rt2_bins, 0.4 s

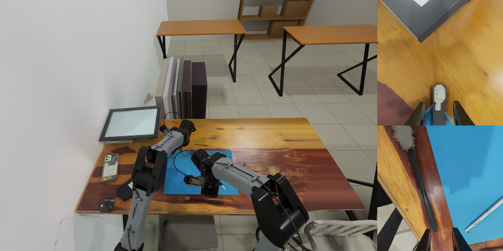R 257 -65 59, 3 -3 -100, 97 -24 4, 27. L 526 145 45, 42 49 -76, 76 -65 0, 35. Camera -67 5 823, 69 3 -72, 2 -100 -3

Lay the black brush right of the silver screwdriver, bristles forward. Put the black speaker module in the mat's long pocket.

0 123 134 121 127 131 141 179 128 128 128 128 128 128 158
